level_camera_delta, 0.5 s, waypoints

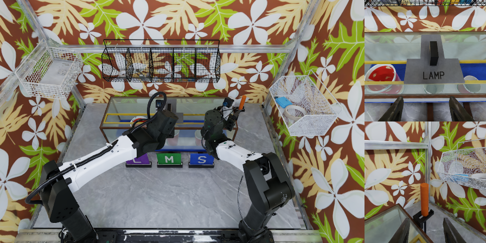R 223 612 571, 69 0 73, 73 1 -69, 43. L -80 624 507, 3 52 85, 100 0 -3, 55. Camera 895, 0 77 63, 100 0 0

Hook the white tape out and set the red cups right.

R500501500499499500501 L489491485503498501501
